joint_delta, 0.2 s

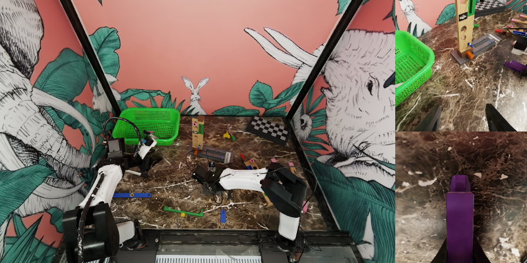R joints 59 109 64 -36 14 55, 225 -21 15, 28 0 -96, 2 -100 1, 22. L joints 13 71 45 -26 49 45, 315 243 181, 55 -65 -52, -77 -64 -1, 55. Camera -122 54 879, 64 0 -77, 1 -100 1

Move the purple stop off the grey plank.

R499503503501494498478 L500500500500500500501
